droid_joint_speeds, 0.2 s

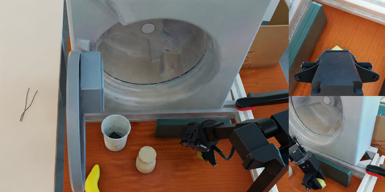R joints 21 1 59 -47 38 127, 200 1 41, 19 -40 -90, -91 -40 -2, 28. Camera -207 247 842, 58 -10 -81, -6 -99 9

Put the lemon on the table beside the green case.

[0.01, 0.16, 0.01, -0.17, -0.11, 0.23, 0.70]
